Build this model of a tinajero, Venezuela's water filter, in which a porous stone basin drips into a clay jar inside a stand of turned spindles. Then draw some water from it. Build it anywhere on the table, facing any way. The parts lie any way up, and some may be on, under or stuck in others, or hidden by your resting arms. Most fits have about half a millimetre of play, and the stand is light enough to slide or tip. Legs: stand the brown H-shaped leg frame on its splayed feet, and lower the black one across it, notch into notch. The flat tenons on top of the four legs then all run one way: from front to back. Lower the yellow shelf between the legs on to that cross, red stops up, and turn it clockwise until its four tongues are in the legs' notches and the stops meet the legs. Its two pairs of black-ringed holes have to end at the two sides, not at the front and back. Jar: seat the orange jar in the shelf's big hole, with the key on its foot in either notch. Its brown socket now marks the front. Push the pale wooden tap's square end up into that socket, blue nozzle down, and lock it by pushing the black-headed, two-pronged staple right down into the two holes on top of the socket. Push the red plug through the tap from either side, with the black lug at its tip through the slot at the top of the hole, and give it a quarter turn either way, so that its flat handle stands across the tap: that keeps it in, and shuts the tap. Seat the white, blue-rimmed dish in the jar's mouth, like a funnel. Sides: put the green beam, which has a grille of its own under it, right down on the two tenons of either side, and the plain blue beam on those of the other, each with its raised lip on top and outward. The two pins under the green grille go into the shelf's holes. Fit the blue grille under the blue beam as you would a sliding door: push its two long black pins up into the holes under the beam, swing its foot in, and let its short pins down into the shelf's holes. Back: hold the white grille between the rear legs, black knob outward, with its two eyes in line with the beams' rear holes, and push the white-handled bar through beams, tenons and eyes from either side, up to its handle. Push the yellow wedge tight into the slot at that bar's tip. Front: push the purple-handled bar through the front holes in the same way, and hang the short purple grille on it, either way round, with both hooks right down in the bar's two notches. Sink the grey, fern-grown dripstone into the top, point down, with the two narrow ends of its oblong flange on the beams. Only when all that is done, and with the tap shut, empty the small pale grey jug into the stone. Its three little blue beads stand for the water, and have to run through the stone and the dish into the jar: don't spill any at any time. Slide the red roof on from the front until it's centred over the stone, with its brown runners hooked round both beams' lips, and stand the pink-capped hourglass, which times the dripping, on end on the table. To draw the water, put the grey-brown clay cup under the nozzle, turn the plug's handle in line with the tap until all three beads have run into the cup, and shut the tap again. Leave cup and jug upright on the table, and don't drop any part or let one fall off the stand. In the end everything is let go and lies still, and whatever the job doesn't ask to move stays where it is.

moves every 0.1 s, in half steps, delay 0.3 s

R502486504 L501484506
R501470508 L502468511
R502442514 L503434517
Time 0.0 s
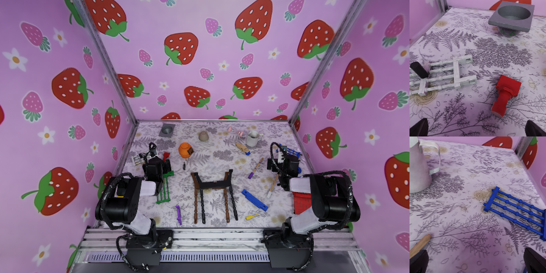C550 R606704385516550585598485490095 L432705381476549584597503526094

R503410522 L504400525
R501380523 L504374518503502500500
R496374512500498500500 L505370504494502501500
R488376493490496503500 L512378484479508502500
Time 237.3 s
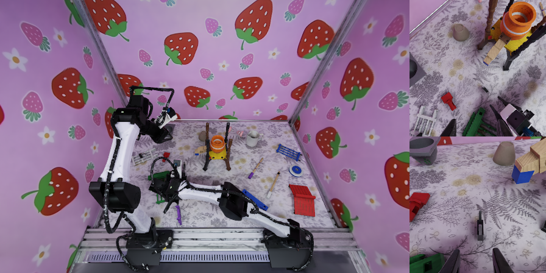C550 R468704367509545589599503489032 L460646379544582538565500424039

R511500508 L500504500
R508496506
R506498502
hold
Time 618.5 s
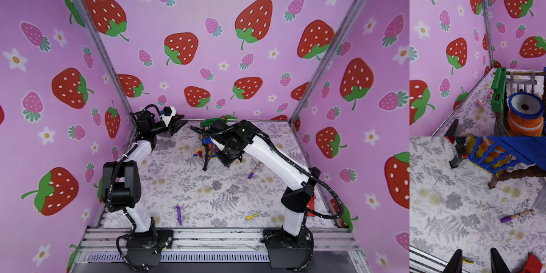C550 R526658353498596528576483563028 L477645406589502546545518412034

R473496475510468507500 L522542538513514499500
R474502468508464506500 L533542537514512501500
R478512462506460505500 L540542537513510502500
R478502476508470506500 L539522524513508502500
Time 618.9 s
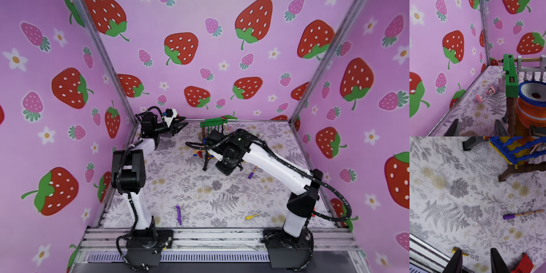C550 R525663344501597524563481575028 L477656414591501541540516410034

R481504476507468508500 L539512518512506501500
R480510473507466508500 L534506518514504501500
R485508477507470508500 L527500517514502501500
R486510472504468508500 L521500513512502501500
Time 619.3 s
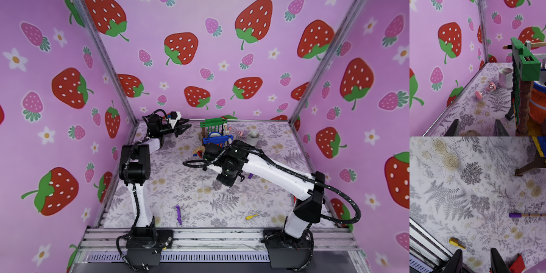C550 R526669336504598520548480585028 L481664418593501538537516408034

R487514473504466508500 L514494508509502502500
R488512479504470508500 L511490506509502502500
R493516475502468507500 L511490506509502502500
R495522474501466508500 L509494504507502500500
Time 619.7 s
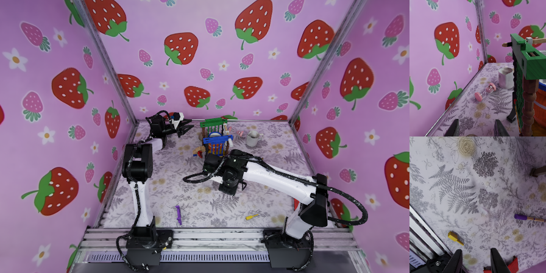C550 R529676329507598517533481593028 L484665419593500537536518409034

R494518478501470508500 L509496504506502502500
R498522476501468508500 L506500502
R498526476501468508500
R502526477500470507500
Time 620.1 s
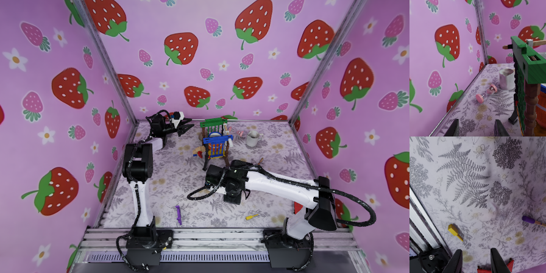C550 R534683321512598514516484597028 L484664420593499536536521409034

R504528478497468508500
R505534479497468508500
R507536478497468508500
R509538477497468508500
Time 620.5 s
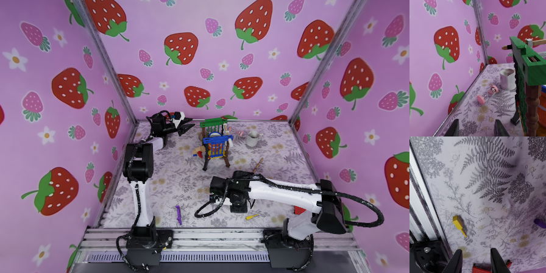C550 R539690315516598511501488599028 L485664420593499536535523409034

R505536484497470510500
R504532488496474512500
R488518496499480514500
R481514499501484516500
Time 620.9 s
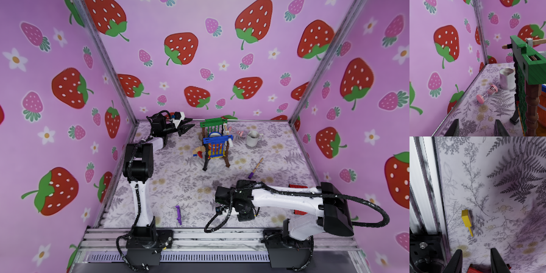C550 R548699309521597508486495599028 L485664420593500536535522409034

R479512502501486516500
R483514503501488516500
R482510504501490516500
R476504505501490516500
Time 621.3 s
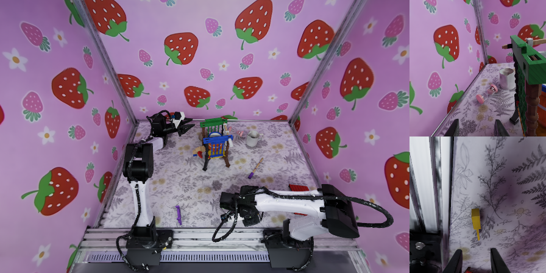C550 R552704307523597507478498598028 L485664420593500536535522409034

R474502508503492517500
R476504509504494515500
R478506509504496515500
R477506511504496515500
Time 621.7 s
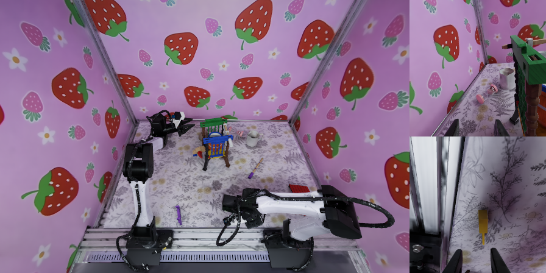C550 R554706306523597506474500597028 L485664420593500536535522409034

R472502511504498515500
R469496512504498515500
R468494513504498515500
R469492512504498515500
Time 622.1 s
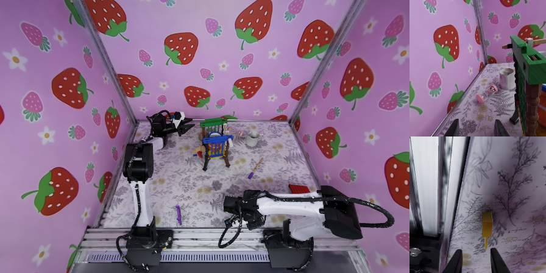C550 R555709305523597506473500596028 L485664420593500536535522409034

R469492512504498515500
R470492510504500515500
R473492510503500512500
R478492509503500510500
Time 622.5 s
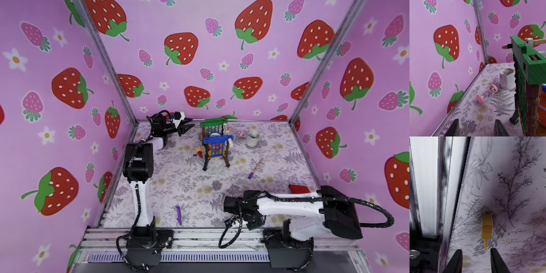C550 R555709306522597507472500596028 L485664420593500536535522409034

R482492507502500507500
R486494505
R493496502
hold
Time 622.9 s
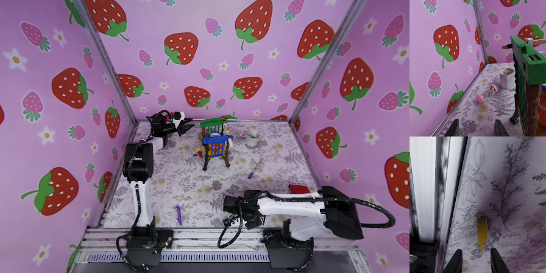C550 R552709306518598508472498596028 L485664420593500536535522409034

hold
hold
R503508502
R502516504498500499500
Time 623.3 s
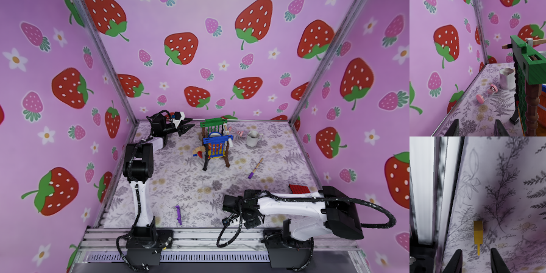C550 R551708307517598508472497596028 L485664420593500536535522409034

R504524505
R508532506497498498500
R513538502496496495500
R517542500495496494500
R517540497495498494500
R516538499496498495500
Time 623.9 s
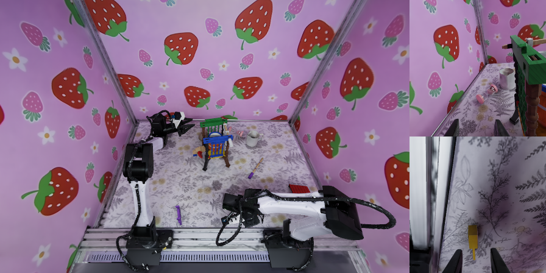C550 R550710308514599509472496596028 L485664420593500536535522409034

R515534496498498493500
R515534496498498493500
R517534497498500493500
R518534496498500493500
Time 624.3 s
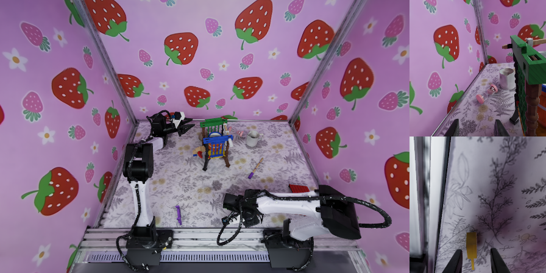C550 R550713309513599508471496596028 L485664420593500536535522409034

R518528496498500493500
R516522495498500493500
R516518495496500492500
R518518496496500492500
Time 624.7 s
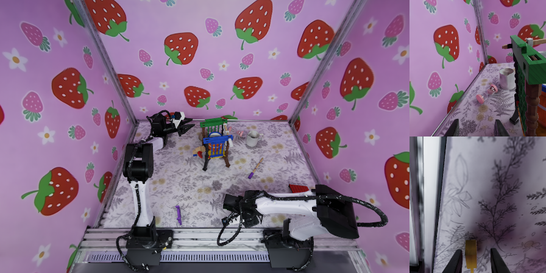C550 R551716309513599508471496596028 L485664420593500536535522409034

R519518494497500490500
R519516494496500492500
R516514495498498493500
R511508496
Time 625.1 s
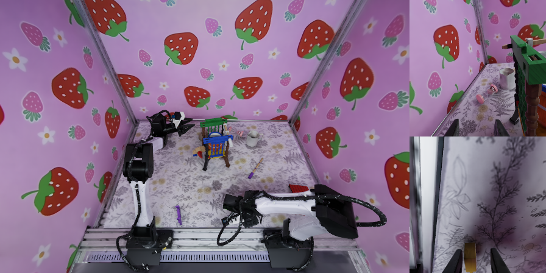C550 R551716309513599508471496596028 L485664420593500536535522409034

R504504498
hold
hold
R500500500500500500472
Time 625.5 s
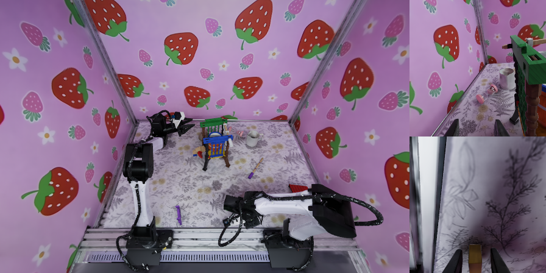C550 R553718308516598507471498596028 L485664420593500536535522409034

R500500500500500500472
R500500500498500499489
R502500497498500499490
R502500497498500499490
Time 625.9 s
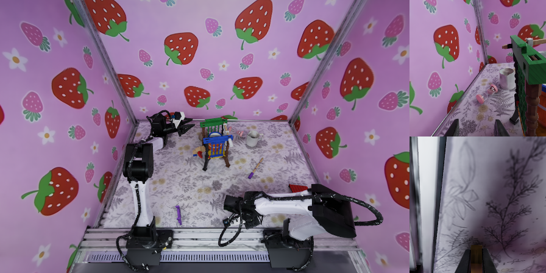C550 R552718309516598508471497596011 L485664420593500536535522409034

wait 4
R502484501
R501468506
R500446507
R494428515
R469424515506504512490
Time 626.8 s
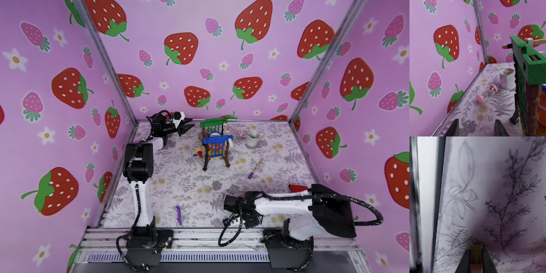C550 R553718308517598506470499596011 L485664420593500536535522409034

R452430512507508515490
R432426522511520523490
R419418532514530528490
R415406544516536532490
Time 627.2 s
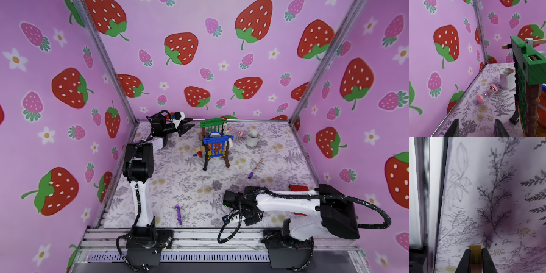C550 R550709310515599506472498596011 L485664420593500536535522409034

R418400554517538535490
R428394564520540534490
R435390574520542534490
R444386583523542532490
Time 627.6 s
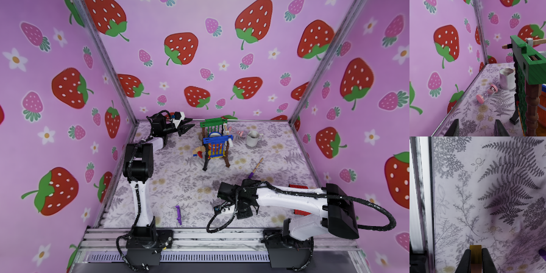C550 R536696315500599512485488598011 L485664420593500536535522409034

R451382590525542533490
R462380596529542531490
R467378602532542531490
R475380605535542530490
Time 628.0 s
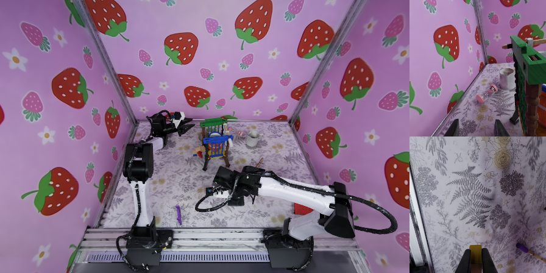C550 R527680326486597520505480598011 L485664420593500536535522409034

R479380609535542530490
R487382612536542532490
R489382616536542532490
R493384617538544533490
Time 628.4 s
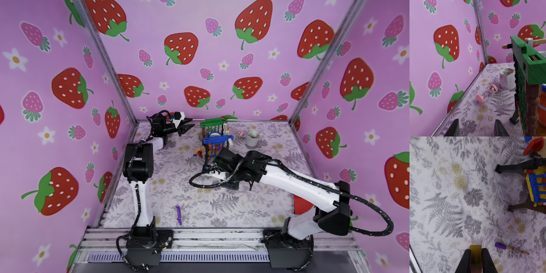C550 R522663340478591536526470592011 L485664420593500536535522409034

R492384618540544534490
R494386620541544535490
R495386621542544538490
R498388620542544541490
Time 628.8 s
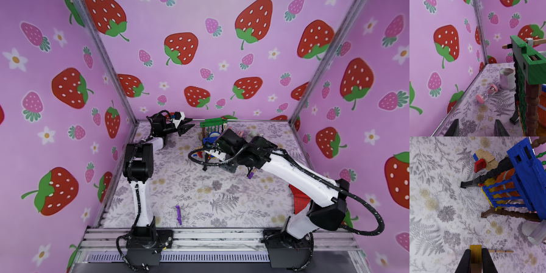C550 R521650356476582551546463581011 L485664420593500536535522409034

R501388620544542542490
R500392614544540545490
R500394612544540545490
R499406589538532540490
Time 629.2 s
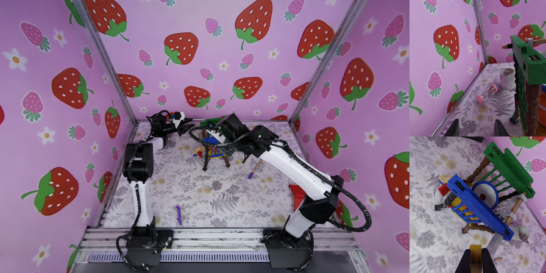C550 R521640371477572566563460566011 L485664420593500536535522409034

R499406589538532543490
R501404593538532546490
R502412578536528542490
R504412585538530546490
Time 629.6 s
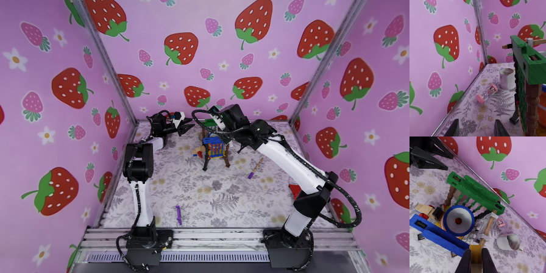C550 R521634384479561576576461552011 L485664420593500536535522409034

R505414588540530550490
R508422600542532554490
R509434606543532556490
R510458602542530558490
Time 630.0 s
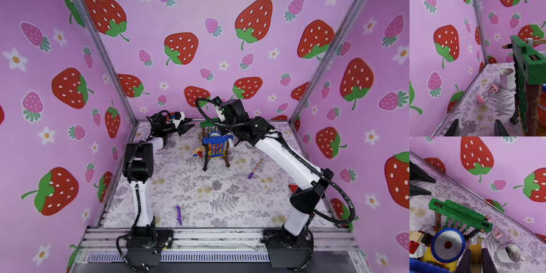C550 R521629394479550584586468540011 L485664420593500536535522409034

R510468594542526558490
R508460570538520550490
R508460553535516543490
R507456538533512539490
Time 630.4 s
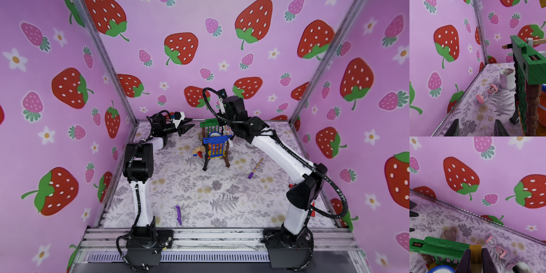C550 R523632408482538591595481526011 L485664420593500536535522409034

R510464530530510534490
R511464526527508530490
R512454521526508529490
R508452516525506526490
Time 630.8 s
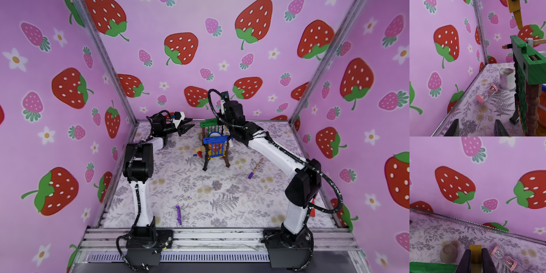C550 R523637414483530594597489521011 L485664420593500536535522409034

R509452512522506524490
R510456510520506520490
R511458508519506519490
R514464508517506517490
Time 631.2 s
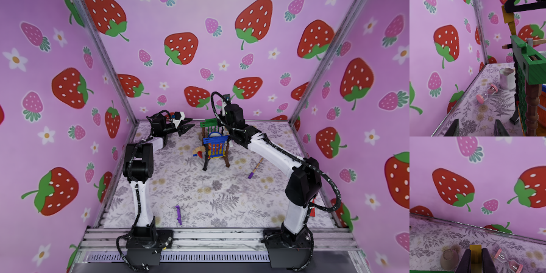C550 R524640416483527595598493520011 L485664420593500536535522409034

R512466507515506516490
R514466505514506515490
R513466502512506514490
R513466502512506511490
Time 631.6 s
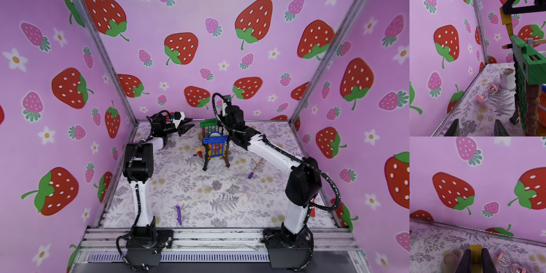C550 R524640417483523596598495519011 L485664420593500536535522409034

R513466502512506511490
R513466502510506510490
R512466501510504510490
R508464499510504510490
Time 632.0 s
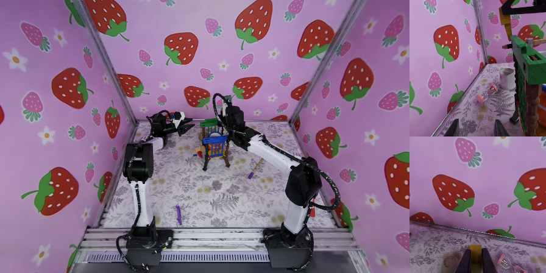C550 R524640417483522596598496519011 L485664420593500536535522409034

R507466498508502509490
R507468498508502506490
R505474496506502505490
R504480498
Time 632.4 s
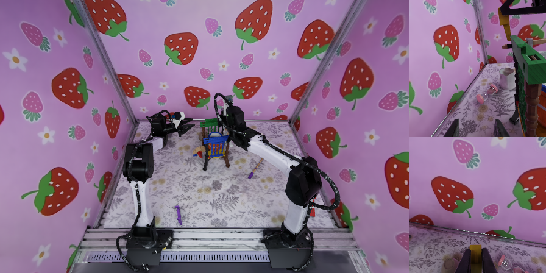C550 R525639418483520596598499518011 L485664420593500536535522409034

R503492500
hold
hold
hold
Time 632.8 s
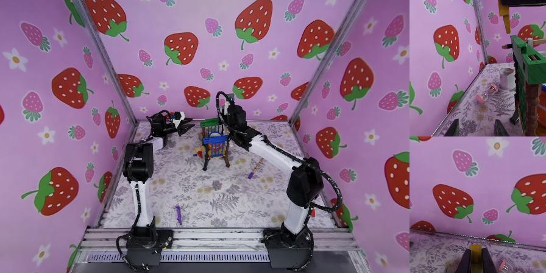C550 R525636418483517597599500517011 L485664420593500536535522409034

R500508500
R500514500
R500520500501500498490
R501524498
R501516498
R500510500
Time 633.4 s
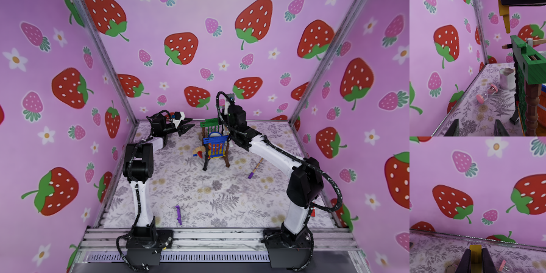C550 R525637418483517597599500517011 L485664420593500536535522409034

R500508500506498499490
R500508500
R501508498
hold
